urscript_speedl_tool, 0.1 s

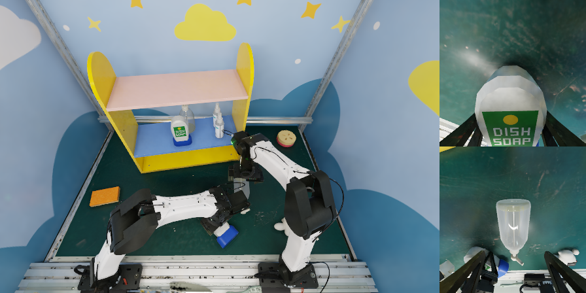R 114 690 372, 0 100 -1, 100 0 -2, 92. L -4 783 233, -5 100 7, 75 0 66, 71. Camera 800, 1 78 63, 100 -2 0

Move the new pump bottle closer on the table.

speedl(in_tool([0.000, 0.000, 0.000, 0.00, 0.00, 0.00]), a=5) # right
rq_move(0) # right
speedl(in_tool([0.002, 0.009, -0.100, -0.10, -0.01, -0.02]), a=5) # left
rq_move(173) # left
